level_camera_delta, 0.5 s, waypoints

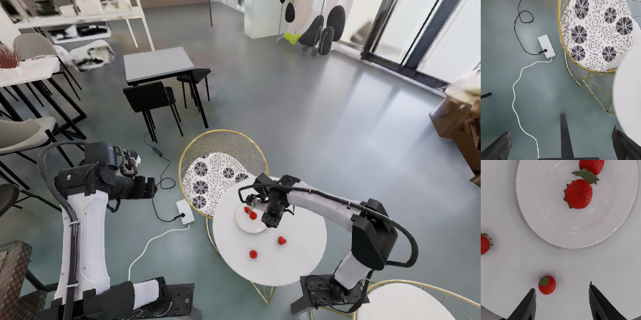R 114 736 348, -6 100 6, 44 -3 90, 48. L -337 531 356, -1 88 48, 100 -1 5, 92. Camera 837, -1 74 68, 100 1 0

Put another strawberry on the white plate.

R548534451493459492501 L500500500
